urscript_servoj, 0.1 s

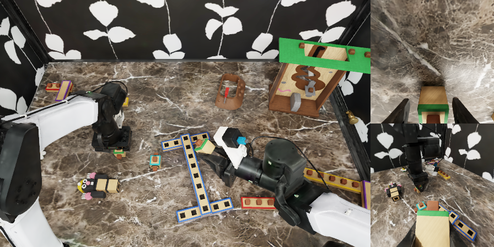R joints 35 71 22 36 -23 -4, 257 -42 174, 50 84 -22, 85 -52 -4, 31. L joints -14 110 71 -50 -1 -14, 334 222 26, 2 0 -100, 0 -100 0, 56. Camera 1 5 712, 53 1 -85, 0 -100 -1
servoj([0.6140, 1.2421, 0.3786, 0.6206, -0.4097, -0.0694]) # right
rq_move(170) # right
servoj([-0.2390, 1.9206, 1.2467, -0.8734, -0.0106, -0.2440]) # left
rq_move(100) # left

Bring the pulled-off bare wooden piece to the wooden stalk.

servoj([0.6076, 1.2423, 0.3777, 0.6219, -0.4104, -0.0718]) # right
rq_move(255) # right
servoj([-0.2420, 1.9299, 1.2460, -0.8738, -0.0043, -0.2465]) # left
rq_move(98) # left
